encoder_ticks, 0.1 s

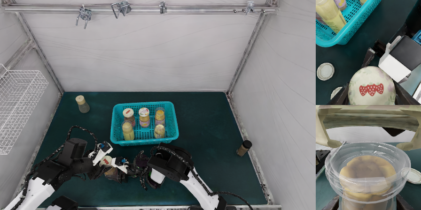R joints 59 133 46 82 -28 -3, 188 166 58, 5 99 -9, 100 -5 0, 61. L joints -23 44 34 -43 17 23, 187 166 145, 42 -50 -76, -78 -63 -2, 59. Camera -127 -50 895, 65 -2 -76, -1 -100 1
2716,3567,2573,2980,1725,2018,61,1784,2548,2437,1557,2240,2313,59

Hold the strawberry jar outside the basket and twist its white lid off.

2718,3561,2557,2978,1756,2021,43,1891,2527,2458,1503,2357,2399,38
